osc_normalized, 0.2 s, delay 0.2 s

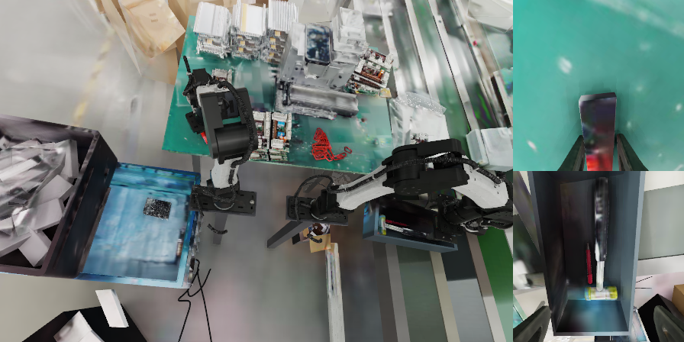R -30 -483 104, -1 -6 -100, -99 14 1, 93. L 249 256 15, 15 10 -98, 55 -84 0, 30. Camera -263 169 875, 40 -12 -91, 6 -99 16

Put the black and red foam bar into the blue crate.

[0.000, 0.000, 0.000, 0.000, 0.000, 0.000, -1.00, -0.001, 0.004, 0.000, 0.003, -0.004, -0.002, 0.65]
